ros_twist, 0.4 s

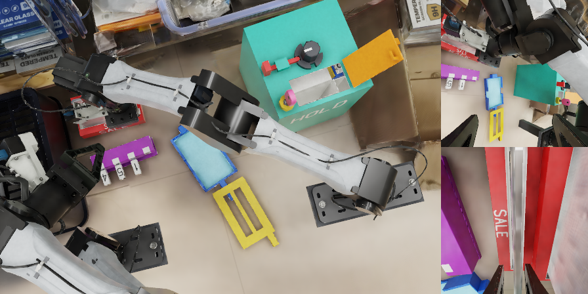R 302 179 65, 0 0 -100, 100 2 0, 24. L 161 227 312, 59 -53 -61, 20 -64 74, 82. Camera -8 36 1157, 16 -4 -99, -23 -97 0

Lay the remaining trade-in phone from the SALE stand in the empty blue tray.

right_twist: {linear: {x: -0.001, y: 0.000, z: 0.034}, angular: {x: 0.00, y: 0.00, z: 0.00}}
right_gripper: {position: 0.025}
left_twist: {linear: {x: 0.000, y: 0.000, z: 0.000}, angular: {x: 0.00, y: 0.00, z: 0.00}}
left_gripper: {position: 0.081}
